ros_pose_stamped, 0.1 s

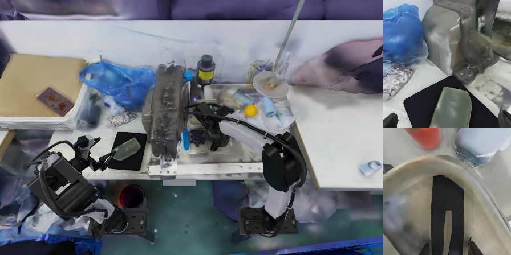R 313 -103 100, 24 -15 -96, -48 -88 2, 32. L 262 352 146, 74 -63 -24, -64 -76 1, 91. Camera -134 4 930, 52 1 -85, 0 -100 -1
right_pose: {position: {x: 0.3131, y: -0.1029, z: 0.0996}, orientation: {x: 0.959, y: -0.245, z: 0.136, w: 0.045}}
right_gripper: {position: 0.0321}
left_pose: {position: {x: 0.2624, y: 0.3522, z: 0.1463}, orientation: {x: 0.740, y: -0.268, z: 0.578, w: 0.215}}
left_gripper: {position: 0.0911}

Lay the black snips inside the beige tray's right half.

right_pose: {position: {x: 0.3144, y: -0.1032, z: 0.1032}, orientation: {x: 0.958, y: -0.249, z: 0.138, w: 0.043}}
right_gripper: {position: 0.0443}
left_pose: {position: {x: 0.2623, y: 0.3521, z: 0.1460}, orientation: {x: 0.740, y: -0.268, z: 0.578, w: 0.215}}
left_gripper: {position: 0.0918}
